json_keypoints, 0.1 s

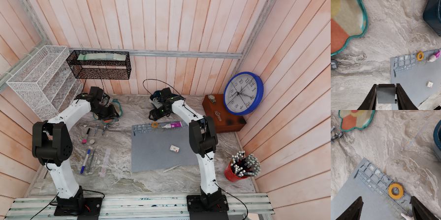R 470 -38 111, 25 54 -80, 68 -69 -25, 72. L 447 196 128, 30 -41 -86, 6 -89 45, 29. Camera -105 -59 853, 64 -5 -77, -3 -100 4
{"right": {"points": [439.4, -102.7, 207.8, 438.4, -6.3, 122.8, 500.8, -70.0, 99.7]}, "left": {"points": [411.1, 245.9, 231.1, 448.4, 174.3, 139.0, 445.2, 218.2, 116.7]}}

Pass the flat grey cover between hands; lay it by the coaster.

{"right": {"points": [450.3, -78.4, 176.4, 426.8, -24.9, 61.9, 502.8, -77.4, 59.1]}, "left": {"points": [446.5, 237.9, 188.6, 453.6, 210.8, 70.3, 452.3, 249.3, 67.7]}}
